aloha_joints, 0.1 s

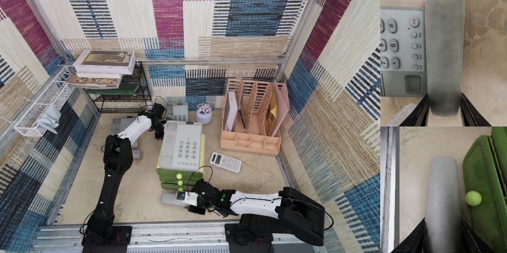R joints 61 69 19 1 -7 -21, 126 -44 36, 21 63 -75, 98 -16 14, 52. L joints -20 143 128 -55 10 67, 518 80 37, 23 -29 -93, -97 -5 -23, 47. Camera -133 -53 896, 64 -1 -77, -2 -100 -1
[-0.353, 2.503, 2.240, -0.959, 0.180, 1.168, 0.50, 1.059, 1.197, 0.337, 0.015, -0.116, -0.364, 0.55]

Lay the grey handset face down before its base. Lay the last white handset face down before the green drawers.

[-0.356, 2.511, 2.250, -0.986, 0.180, 1.171, 0.48, 1.058, 1.199, 0.340, 0.000, -0.115, -0.366, 0.12]
